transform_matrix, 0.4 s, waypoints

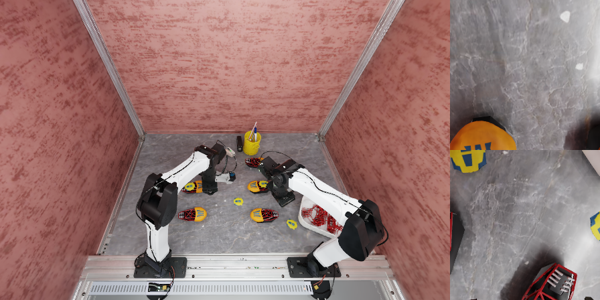R 245 -186 130, 14 -21 -97, -88 -48 -2, 63. L 311 120 92, -1 1 -100, -99 -11 1, 62. Camera -113 59 888, 63 -1 -77, 0 -100 1
right matrix: 0.457 -0.879 0.136 0.245 -0.853 -0.476 -0.214 -0.186 0.253 -0.018 -0.967 0.130; gripper: 0.063
left matrix: 0.110 -0.994 -0.013 0.311 -0.994 -0.110 0.006 0.120 -0.007 0.013 -1.000 0.092; gripper: 0.062

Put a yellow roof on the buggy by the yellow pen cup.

right matrix: 0.678 -0.595 0.432 0.147 -0.497 -0.804 -0.327 -0.235 0.542 0.007 -0.841 0.076
left matrix: 0.017 -1.000 -0.009 0.280 -1.000 -0.017 0.005 -0.014 -0.005 0.009 -1.000 0.085; gripper: 0.064
